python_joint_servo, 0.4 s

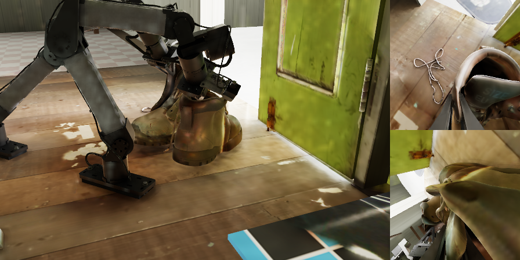R joints -56 67 60 -65 -38 42, 220 -361 201, 66 15 -74, -75 9 -65, 22. L joints -56 139 153 -78 -27 -41, 372 -173 211, 60 -5 -80, -14 -99 -4, 12. Camera -659 -795 493, 82 42 -38, 46 -89 0
right.servo_j([-0.985, 1.166, 1.055, -1.137, -0.671, 0.727])
right.gripper.move(0.022)
left.servo_j([-0.969, 2.423, 2.674, -1.365, -0.477, -0.712])
left.gripper.move(0.012)

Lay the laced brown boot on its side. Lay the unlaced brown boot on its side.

right.gripper.move(0.000)
left.servo_j([-0.969, 2.419, 2.660, -1.339, -0.493, -0.714])
left.gripper.move(0.000)
